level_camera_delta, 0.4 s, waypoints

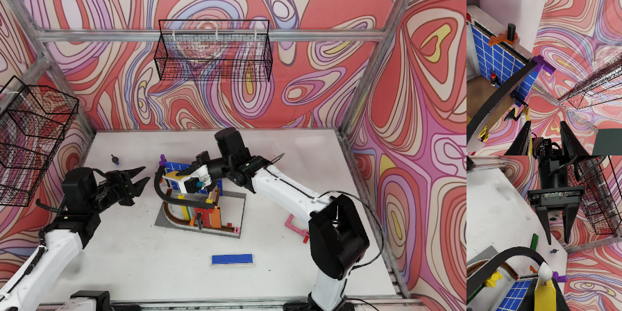R -149 616 431, -94 35 1, -27 -76 59, 10. L -268 638 454, 54 30 78, -30 -80 52, 28. Camera 872, 0 77 64, 100 0 0

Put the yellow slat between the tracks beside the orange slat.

R534467477465517490490 L461524529464479509509
